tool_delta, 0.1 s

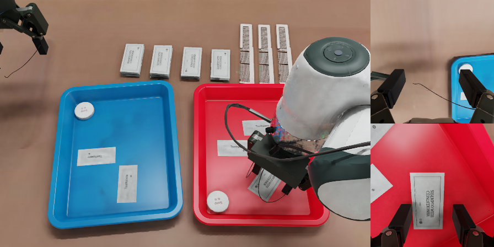R 171 676 272, 0 100 -1, 79 0 -61, 56. L -354 559 514, 0 100 0, 100 0 -1, 83. Camera 702, -1 86 51, 100 1 0

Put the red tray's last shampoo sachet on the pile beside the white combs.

R504494511499501500501 L500500500500500500499
